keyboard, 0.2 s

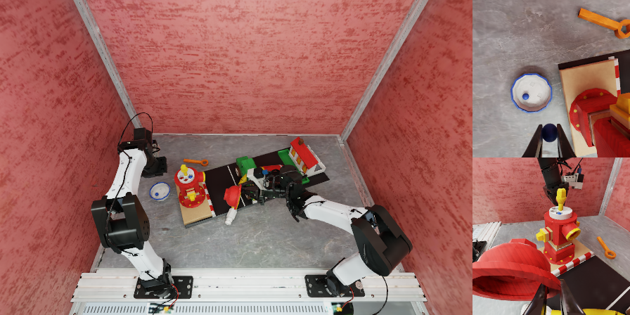R 27 686 409, -97 18 17, 17 0 98, 13. L -309 730 503, 0 95 30, 98 -6 17, 15. Camera 886, 1 78 63, 100 -1 0

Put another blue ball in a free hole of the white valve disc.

R> x13 L> d16 r40 s9 i2 e2 x5
